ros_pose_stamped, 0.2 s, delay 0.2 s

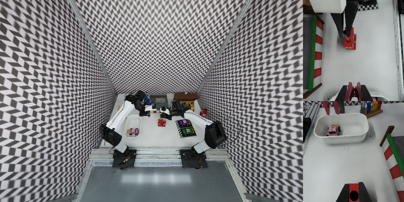R 289 -26 177, 4 84 -54, 100 -5 -1, 11. L 263 88 256, 0 -53 -85, -100 1 0, 18. Camera -112 59 896, 63 1 -77, 0 -100 -1
right_pose: {position: {x: 0.2885, y: -0.0264, z: 0.1772}, orientation: {x: -0.635, y: -0.605, z: -0.346, w: 0.333}}
right_gripper: {position: 0.0106}
left_pose: {position: {x: 0.2634, y: 0.0882, z: 0.2564}, orientation: {x: 0.677, y: -0.681, z: 0.197, w: 0.197}}
left_gripper: {position: 0.0183}

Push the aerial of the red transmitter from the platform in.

right_pose: {position: {x: 0.2875, y: -0.0278, z: 0.1374}, orientation: {x: -0.635, y: -0.605, z: -0.346, w: 0.333}}
right_gripper: {position: 0.0000}
left_pose: {position: {x: 0.2634, y: 0.0880, z: 0.2564}, orientation: {x: 0.677, y: -0.682, z: 0.197, w: 0.197}}
left_gripper: {position: 0.0126}
